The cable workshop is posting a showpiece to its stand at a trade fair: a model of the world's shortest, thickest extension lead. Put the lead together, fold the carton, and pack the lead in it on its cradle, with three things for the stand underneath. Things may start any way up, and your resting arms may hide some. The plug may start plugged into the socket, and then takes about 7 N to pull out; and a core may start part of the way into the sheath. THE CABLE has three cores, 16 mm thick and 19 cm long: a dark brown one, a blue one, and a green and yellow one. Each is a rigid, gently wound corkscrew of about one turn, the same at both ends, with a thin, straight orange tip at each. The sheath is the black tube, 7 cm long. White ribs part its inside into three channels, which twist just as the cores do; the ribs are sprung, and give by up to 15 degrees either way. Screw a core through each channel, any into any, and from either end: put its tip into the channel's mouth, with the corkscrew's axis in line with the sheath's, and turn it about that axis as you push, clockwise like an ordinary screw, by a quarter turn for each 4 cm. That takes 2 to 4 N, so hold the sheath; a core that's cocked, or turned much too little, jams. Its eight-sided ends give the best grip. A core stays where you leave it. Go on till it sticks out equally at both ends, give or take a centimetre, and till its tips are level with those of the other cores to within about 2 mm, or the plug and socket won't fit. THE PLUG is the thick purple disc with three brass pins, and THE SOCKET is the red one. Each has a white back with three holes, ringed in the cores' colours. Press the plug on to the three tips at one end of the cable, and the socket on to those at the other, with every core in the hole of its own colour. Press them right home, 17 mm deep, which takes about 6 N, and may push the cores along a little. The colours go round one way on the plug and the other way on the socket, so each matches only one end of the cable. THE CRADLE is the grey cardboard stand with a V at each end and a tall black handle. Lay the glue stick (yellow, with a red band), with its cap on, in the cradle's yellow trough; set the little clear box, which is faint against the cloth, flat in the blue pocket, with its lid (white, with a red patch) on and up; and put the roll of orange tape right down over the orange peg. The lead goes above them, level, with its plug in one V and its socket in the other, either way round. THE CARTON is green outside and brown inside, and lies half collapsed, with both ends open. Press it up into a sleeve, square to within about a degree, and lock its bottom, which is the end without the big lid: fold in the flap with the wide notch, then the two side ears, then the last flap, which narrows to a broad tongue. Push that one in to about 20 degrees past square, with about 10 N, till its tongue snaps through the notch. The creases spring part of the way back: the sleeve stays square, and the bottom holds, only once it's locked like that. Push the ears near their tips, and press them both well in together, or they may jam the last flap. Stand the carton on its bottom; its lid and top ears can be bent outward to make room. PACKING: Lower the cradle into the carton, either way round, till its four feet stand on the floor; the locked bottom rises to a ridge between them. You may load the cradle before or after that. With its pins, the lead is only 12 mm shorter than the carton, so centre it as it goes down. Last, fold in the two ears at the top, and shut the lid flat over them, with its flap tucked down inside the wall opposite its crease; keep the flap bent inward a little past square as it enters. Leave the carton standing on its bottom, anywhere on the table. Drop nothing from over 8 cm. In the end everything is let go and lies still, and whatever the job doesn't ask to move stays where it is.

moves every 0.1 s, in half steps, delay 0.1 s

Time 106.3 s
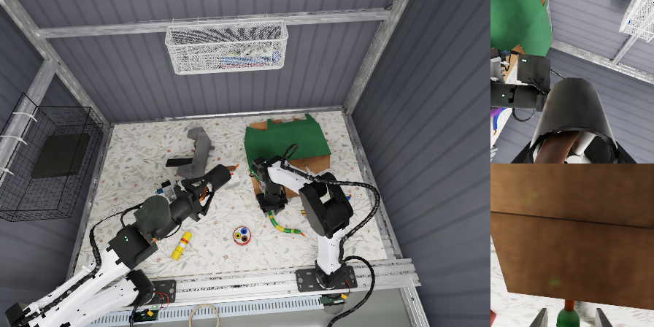C560 R519739332499595469597509523036 L474668332563521575491406533057

R498496506
R498496504
R498496504
R498496504500500502464
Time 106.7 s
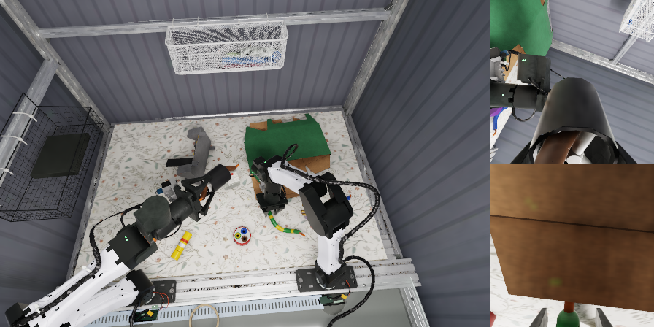C560 R519739332499595469597509523036 L474668332563521575491406533057

R498496504500500502464
R498496504500500502486
R498496504500500502487
R498496504500500502487
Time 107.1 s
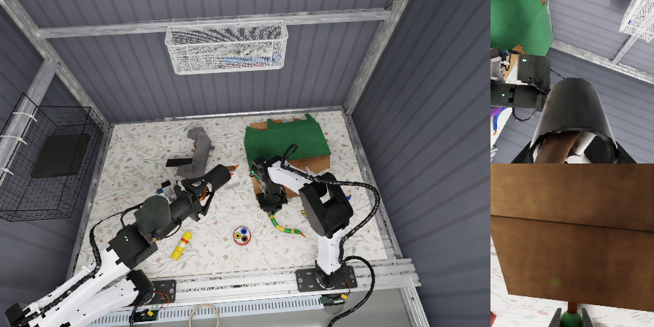C560 R519739332499595469597509523014 L474668332563521575491406533057

R498496502500500502487
hold
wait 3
R498474502500500502490 L515492517502502498490
R496448504502500502490 L530484534
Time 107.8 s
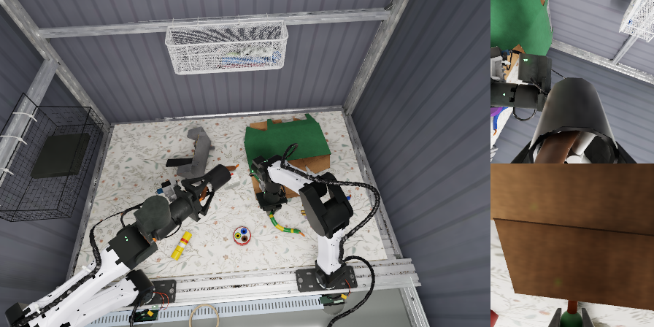C560 R519739333498595470597509523014 L474668332563521575491406533057

R496422502 L549488553504502496490
R500404494 L559482565506502494490
R509420478495514510490 L560474569511502491490
R514444467489526515490 L560468571513502489490
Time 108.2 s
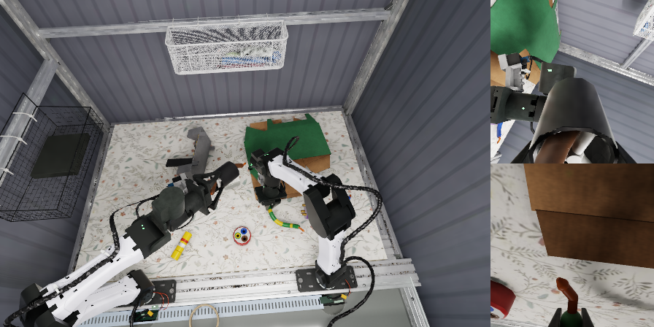C560 R517728335496596473597511523014 L482675341562526574495407537057

R510472468487536519490 L549462559515502489490
R503488480489544521490 L538460546513504489490
R492490496493548524490 L523456527513504491490
R483486511499550528490 L513452517513502491490
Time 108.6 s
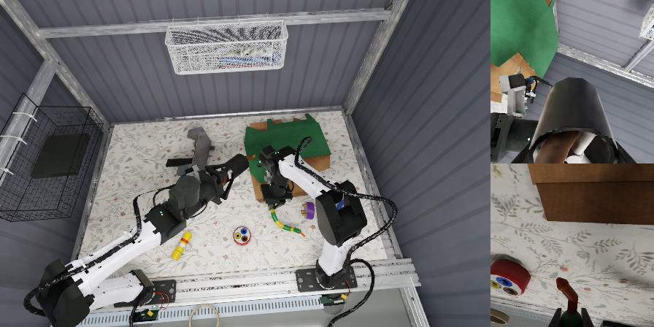C560 R519724332483594470598520505014 L487676348562525574494407536057

R478478529503552528490 L510456509510502493490
R478474537503552528490 L508462506510502495490
R478468547505552528490 L508464506508502494490
R477462551505550528490 L508464506508502494490
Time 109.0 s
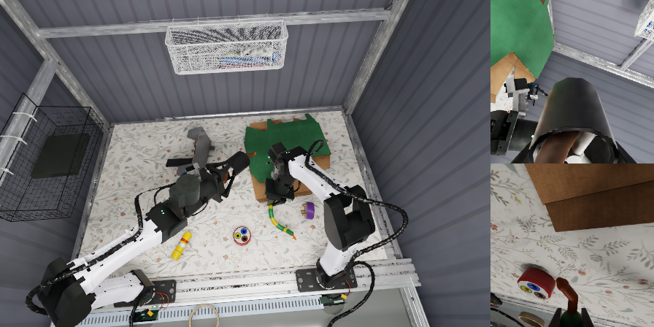C560 R517721337466592478593530482014 L488675349563523575492407535057

R479452561506550530490 L508466506508502494490
R476442571508550530490 L508466506508502494490
R480436579510552531490 L508466506508502494490
R480430585510550531490 L508468506508502496490
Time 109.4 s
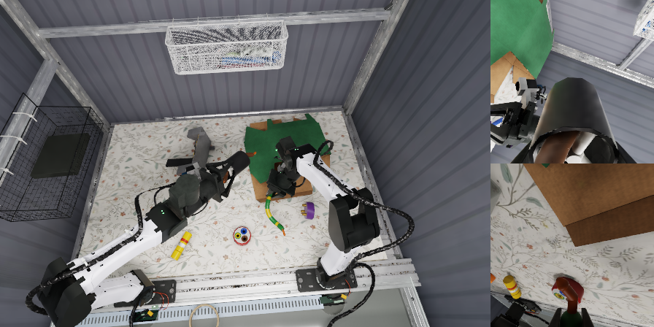C560 R516716345454588489583539459014 L488675349563522575492406534057

R483430587510550531490 L508468506506502496490
R487430589508550530490 L508470506506502496490
R491434592506550530490 L508470506506502496490
R493436594506550532490 L506470506506502496490
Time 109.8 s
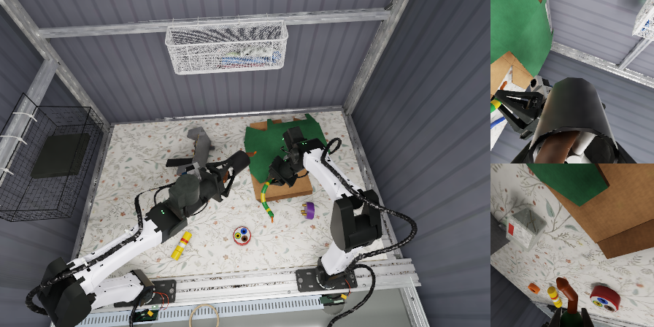C560 R516709357444583503566547441014 L488674349563522575492406534057

R497438598506550532490 L506470506506502496490
R499442600504548532490 L506470506506502496490
R503440604504548532490 L508470506506502496490
R504440606504546532490 L508470506506502496490
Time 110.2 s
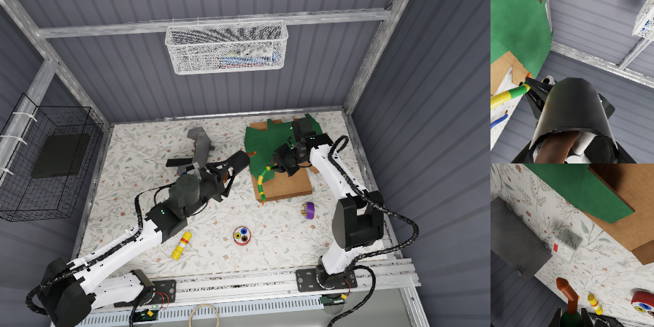C560 R517702369438576518544553427015 L488674349563521575492406534057

R502454580505534526490 L506474504506502496490
R504452580507532526490 L506484504
R509448587507536528490 L506486504
R506454576509528524490 L504486504
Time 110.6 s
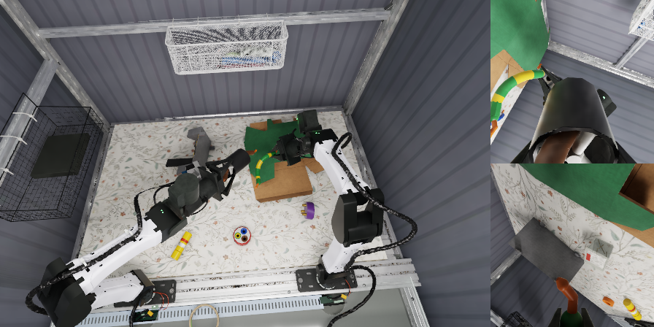C560 R519697379435571528524554419014 L488673349563520575491406533057

R514452585511530527490 L504486504
R515452587509532528490 L504486504
R512456577511526525490 L504486504
R509440559513522521490 L504486504
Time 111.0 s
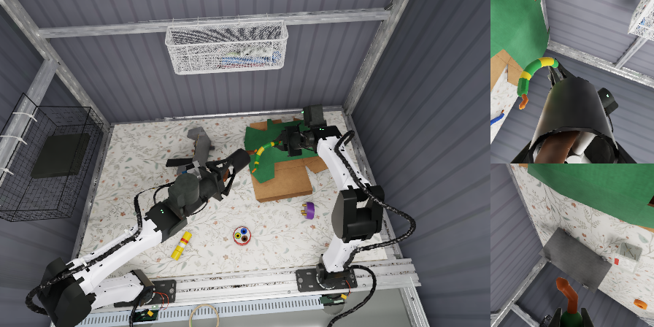C560 R522694388435566538506554416014 L488672349563520575491406533057

R502428540517516517490 L504486504
R500420532519514515490 L504486504
R499424518517510511490 L504488502
R496430506516508507490 L502490502
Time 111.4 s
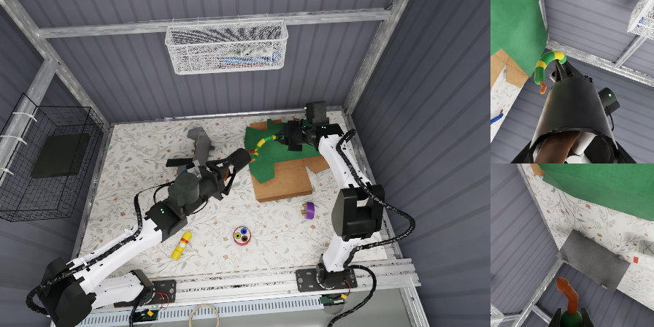C560 R523691391435564541497552415014 L488671349564519575491406532057

R496430498516504505490 L502494500
R496432496516504503490 L502496500
R498438500518504501490 L502496500
R498446504518504501490 L502496502
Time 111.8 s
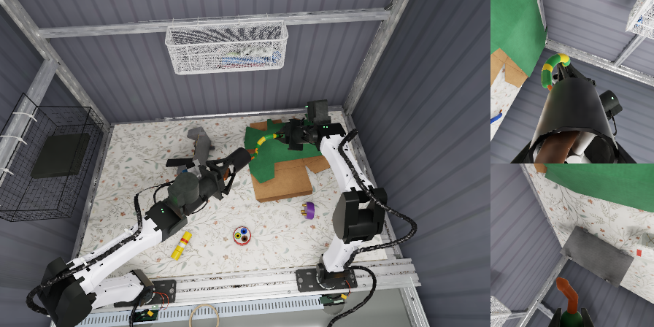C560 R523687389435563542495552415014 L489671349564519575490406532057

R498452508518502501490 L502496500
R495460510516500503490 L500500500500500502490
R495468510516500503490 L496506498
R495474512514500503490 L496510496498498504490
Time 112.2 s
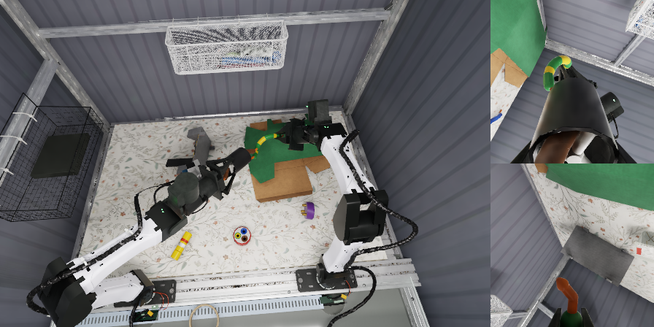C560 R523687389435563542495552415014 L489671350564519575491406532057

R495474512514500503490 L494512496
R493474512514500503490 L494510496
R495474512514500503490 L496510496
R495474512514500503490 L496510494
R493474512514500503490 L496512494
R493474512514500503490 L496512496
R495474512514500503490 L496512494
R495474512514500503490 L496510494
R493474512514500503490 L496510494
R493474512514500503490 L496512496
R495474512514500503490 L496512496
R495474512514498503490 L496510494
R493474512514498503490 L496510494
R493474512514498503490 L496512496
R493474512516500503490 L496512494
R495474512516500503490 L496512496
R495474512514500503490 L496512496
R493474512514498503490 L496512494
R493474512516498503490 L496510494
R495474512514500503490 L496510496
R495474512516500503490 L496512496
R493474512514498503490 L496512494
R493474512514498503490 L496510494
R495474512514500503490 L496512496
R493474512516500503490 L496512496
R493474512514498503490 L496512494
R495474512514498503490 L496510494
R493474512516500503490 L496510494
R493474512516500503490 L496512496
R493474512514498503490 L496512496
R495474512514498503490 L496512494
R495474512514500503490 L496510494
R493474512516498503490 L496512494
R493474512516498503490 L496512496
R493474512514500503490 L496512496
R495474512514500503490 L496512496
R495474512516498503490 L496510496
R493474512516498503490 L496512496
R493474512514498503490 L496512494
R489468513518496505490 L496514494496500504490
R485460515522494507490 L496516494494500504490
R483458517526494507490 L496518494492500504490
R481454519528492509490 L494520494490498503490
R479452519528490509490 L494520494490498501490
R477452517528490509490 L496518494490498501490
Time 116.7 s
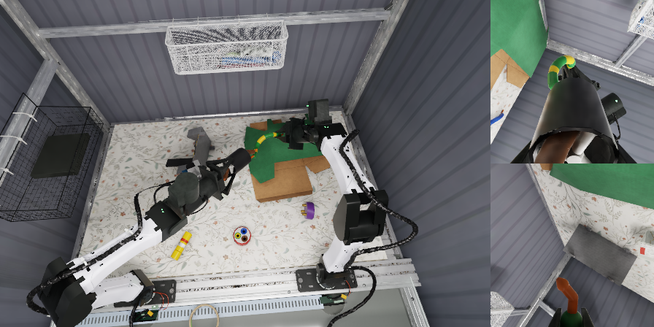C560 R523685390434561544495554416014 L488672349564520575491406533057

R479454515528490507490 L496516494492500500490
R479454515528492507490 L496516492492500502490
R485462513522494505490 L496512494494500500490
R491468512518496503490 L496510496
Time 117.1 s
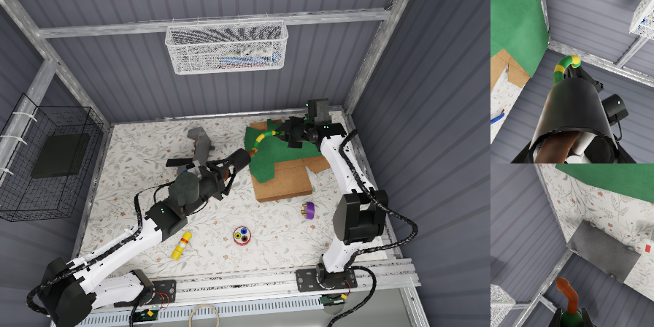C560 R522684391433559544495557418014 L488672349563521574491406533057

R491470510518496503490 L496510496
R491470510518496503490 L496510496
R491470510518496503490 L496510496
R491470510518496503490 L496510496
R491470510518496503490 L496510496
R491470510516498503490 L496508496
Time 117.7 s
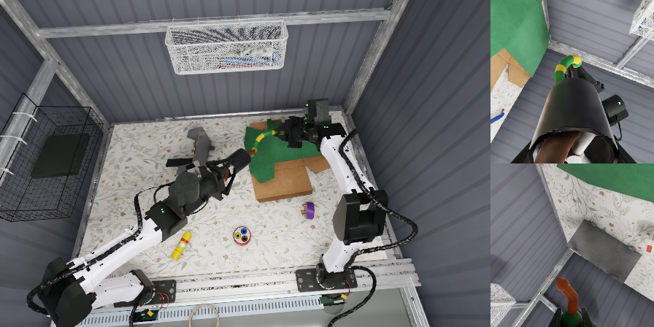C560 R522684391433558545495558418014 L488673349563521574491407535057

R494474508514498503490 L496506496
R494478504510498503490 L496504496
R498480502508498502490 L496504496
R498482502508498502490 L496504496
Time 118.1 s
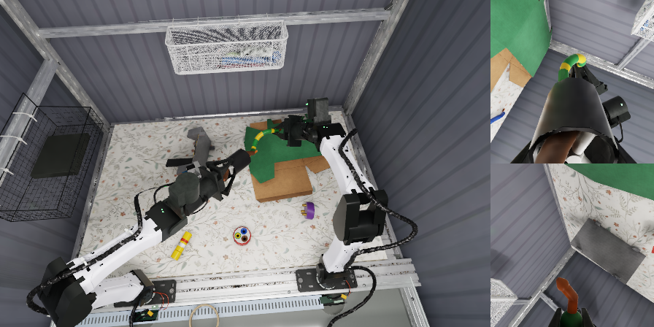C560 R521683392432557546496560420014 L488673349563522574490407535057

R498482502508498502490 L496504496
R498482502508500502490 L496504496
R498482500508500502490 L498504498
R498482500506500502490 L498504498
R498484500506500502490 L498504498
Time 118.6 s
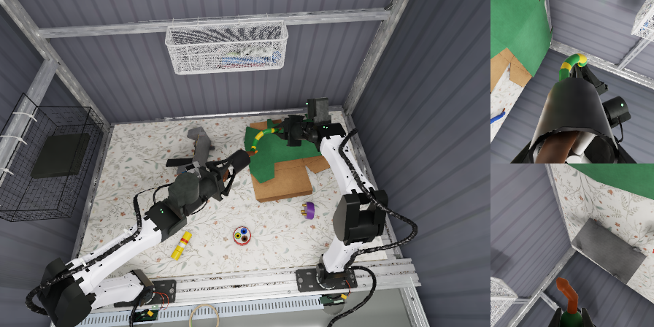C560 R521682392432556547496561421014 L488673349563522574490407535057

R498486500 L498504498
R498486500 L498506500
R498486500 L500506500
R498486500 L500506500
R498488500 L500506500
R498492500 L500506500
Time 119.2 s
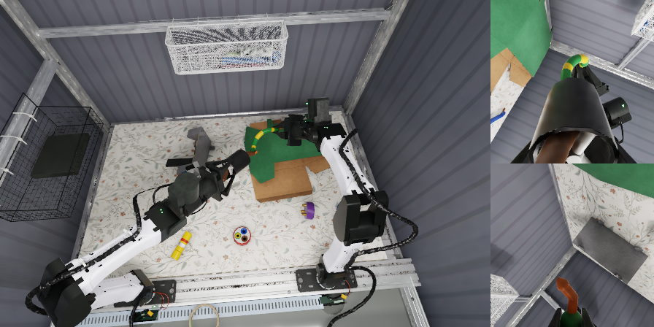C560 R521681392432555548496563422014 L488673349563522574491407535057

L500506500
L500506500
L500506500
L500506500
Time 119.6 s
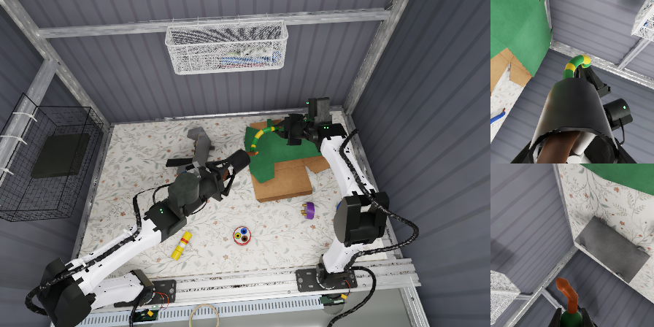C560 R521680392432555548496563423014 L488673349563522574491407535057

R502508494494500500490 L500502500502500500490
R505514490490502499490 L502496500
R507518488488502497490 L504490500504500498490
R509524486486504497490 L504488500506502496490
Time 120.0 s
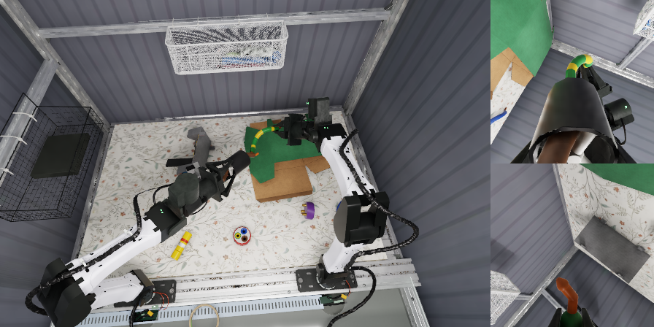C560 R521680392432555548495563422014 L488674349564522574491407536057

R509522486486504495490 L504486500506502496490
R511522487486504495490 L504486500506502496490
R511522487486504495490 L506482500506502496490
R509516488490502497490 L504486502506500496490
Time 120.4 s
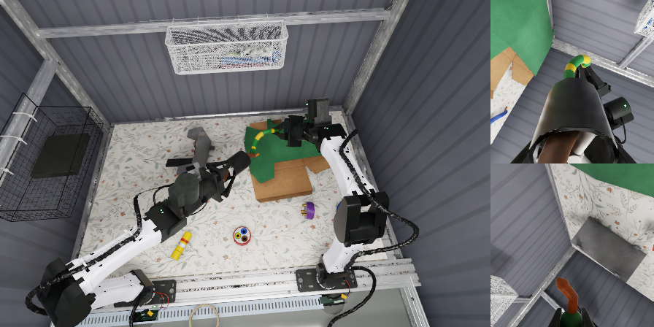C560 R521682391432557546495560420014 L488674348564522573491407536057

R506510492492502498490 L500490502504498498490
R506508494494502498490 L500488502
R506508494494502498490 L500488502
R506508494494502498490 L500488502
R506508494494502498490 L500488502
R506508494494502498490 L500488502
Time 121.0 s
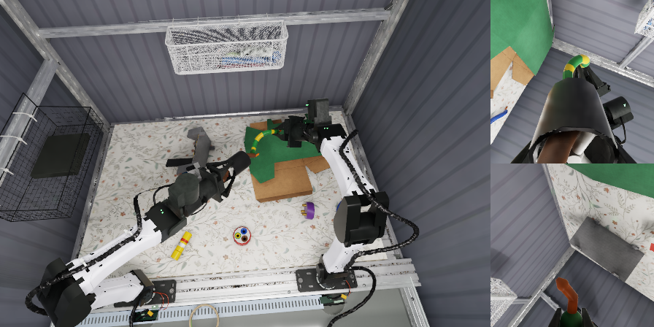C560 R521682390432557546495559419014 L488674348564522573491407536057

R504506494 L500488504
R504504496 L500488504
R504502498 L500488502
R504502500 L500488502
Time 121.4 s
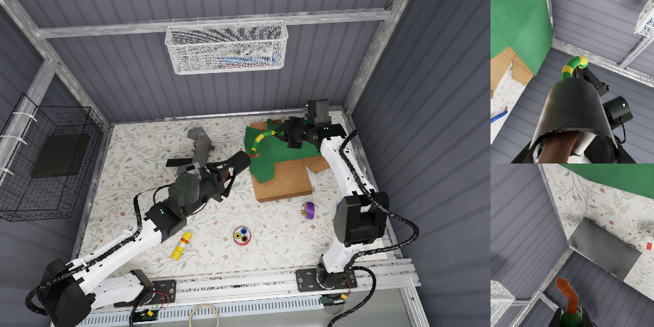C560 R521683389432558545495557418014 L488674348564522573491407536057

R504500500 L500488504
R504500502 L500488504
R504500502 L500488502
R504500502 L500488502
R504500502 L500488504
R504500502 L500488504
R504500502 L500488504
R504500502 L500488502
R508504500498502496490 L500486504
R510510499496504494490 L500486504504498496490
R508510498496504494490 L500486504504498496490
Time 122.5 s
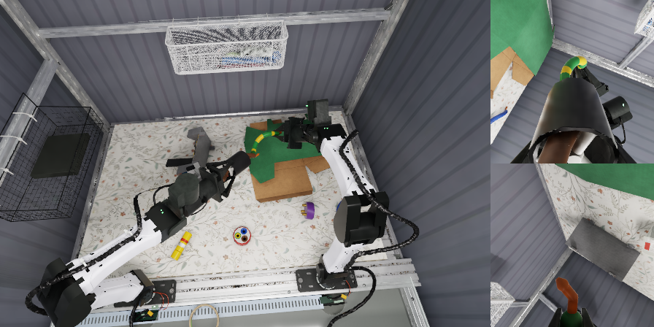C560 R521684389433560544496556417014 L488674348564522573491407536057

R508510498496504494490 L500482504504496494490
R510510499496504494490 L500480504504496492490
R510510499496504494490 L500480506504496492490
R510510499496504494490 L500478506504496492490
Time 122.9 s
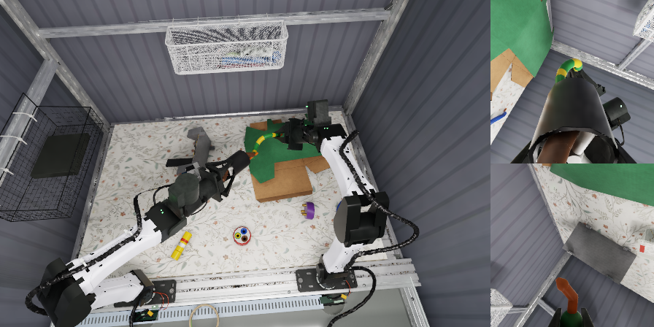C560 R522685388435562543495554416014 L488674349563522575490407536057

R504504500498502498490 L502484502504500494490
R500498502502500500490 L502488500
R500496504 L504488500
R500496504 L504490498
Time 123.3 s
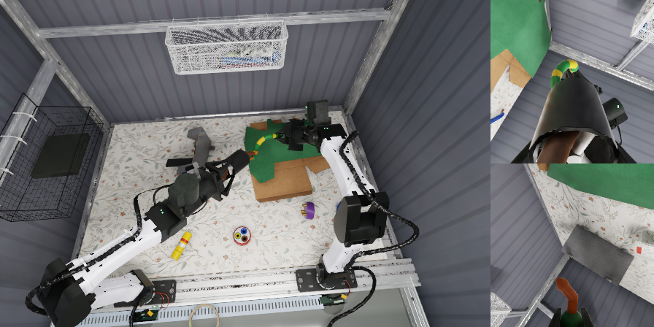C560 R523686388436563543495553415014 L488673349563521575489407535057

R500498504 L504488500
R498498504 L504490500
R498498504 L504488500
R500498504 L504488498
R500498504 L504490500
R500498504 L504490498
R500498504 L504488498
R500498504 L504490498
R500498504 L504490500
R498498504 L504490500
R498498504 L504490500
R498496506 L506488498502504496490
R495492510506498500490 L508486496502506496490
R495492512508498500490 L510486495500506494490
R495490512508498500490 L510486495500506494490
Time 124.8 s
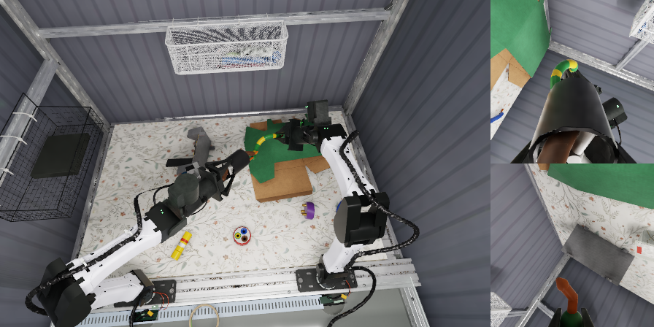C560 R523686388436563543495554416014 L488673349563521575489407535057

R493490510506498502490 L508488496502504496490
R490492507506498502490 L506488498
R482492503504496504490 L502492500500500498490
R474492499502494504490 L496496504500496500490
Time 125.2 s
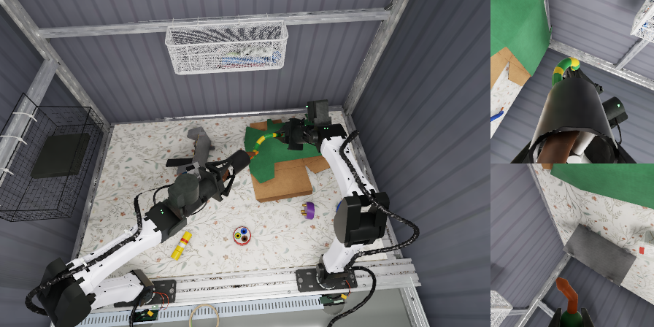C560 R522685389435562544495555417014 L488673349564521574489407535057

R468492494502492506490 L496498504
R468492492500492506490 L494502506498494502490
R468490492500492508490 L492502506498494502490
R468490492500492508490 L492504506498494504490
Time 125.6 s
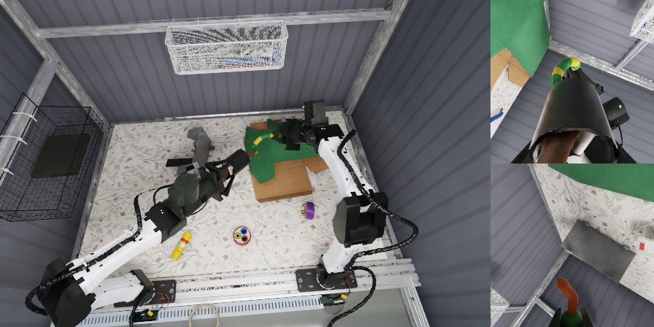C560 R519685388434562542497554416014 L487673349562521575489407535057

R464490490500492508490 L492506504498494504490
R464490490500492508490 L492508504496494504490
R464492490500492506490 L492506504498494506490
R466492490500492506490 L492508504500496508490
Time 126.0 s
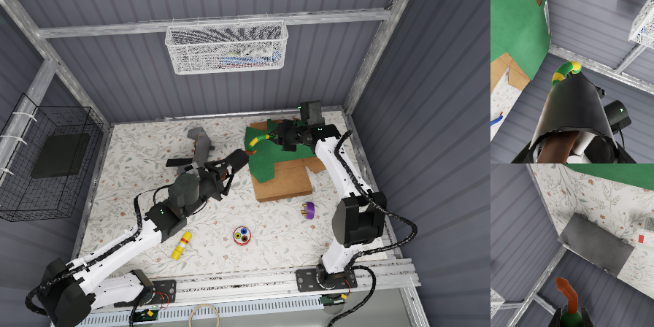C560 R515684386431561540498553415014 L487674350561522577489407535057

R474492495500494504490 L494506504500496506490
R478494493498494504490 L496504502507500514490
R478496491498494504490 L498502502513502521490
R477498489496494504490 L498502500517506527490
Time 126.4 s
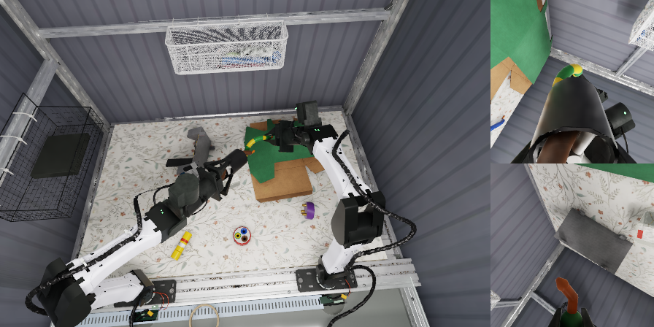C560 R513684385431561539499553415014 L486674350559522577492406533057

R479498489496494504490 L498502500515504523490
R484500491496496502490 L500498500511504515490
R490500495 L504492498508504508490
R492502496 L504492498506504504490
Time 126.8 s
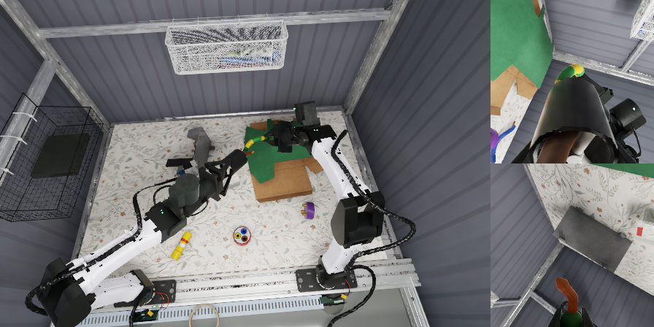C560 R512684384430561538499552415014 L486675350559523577500404529057

R492500496 L504492498
R492502496 L504492500
R492500496 L504492498
R492500496 L504492498
